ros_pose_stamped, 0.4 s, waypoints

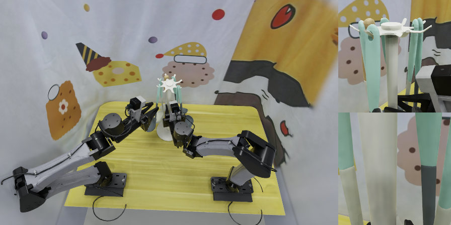R 298 6 254, 96 27 1, 27 -96 1, 28. L 225 73 351, 73 -69 0, -69 -73 0, 30. Camera -165 0 926, 54 1 -84, 4 -100 1
right_pose: {position: {x: 0.2979, y: 0.0064, z: 0.2542}, orientation: {x: -0.695, y: -0.099, z: -0.706, w: 0.094}}
right_gripper: {position: 0.0282}
left_pose: {position: {x: 0.2247, y: 0.0726, z: 0.3507}, orientation: {x: 0.658, y: -0.262, z: 0.656, w: 0.261}}
left_gripper: {position: 0.0300}

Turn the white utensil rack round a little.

right_pose: {position: {x: 0.2641, y: -0.0033, z: 0.2542}, orientation: {x: -0.689, y: -0.118, z: -0.703, w: 0.129}}
right_gripper: {position: 0.0271}
left_pose: {position: {x: 0.2248, y: 0.0726, z: 0.3509}, orientation: {x: 0.659, y: -0.261, z: 0.656, w: 0.260}}
left_gripper: {position: 0.0302}
